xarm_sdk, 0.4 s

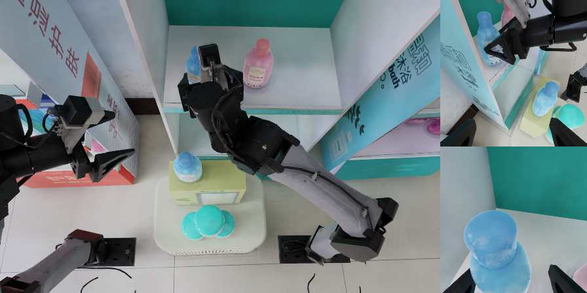R 346 -1 416, 92 20 -32, 22 -98 1, 79. L 200 160 443, 44 -78 -43, -87 -50 1, 83. Camera -11 -11 955, 34 -3 -94, -1 -100 3
right.set_servo_cartesian([346.1, -1.1, 416.1, 177.4, -71.1, 15.1])
right.set_gripper_position(729)
left.set_servo_cartesian([199.6, 160.1, 443.2, 178.5, -64.2, -58.9])
left.set_gripper_position(762)

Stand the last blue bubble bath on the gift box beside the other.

right.set_servo_cartesian([355.5, 13.4, 407.2, 177.6, -71.0, 16.0])
right.set_gripper_position(720)
left.set_servo_cartesian([199.6, 160.0, 443.1, 178.3, -64.2, -58.8])
left.set_gripper_position(758)
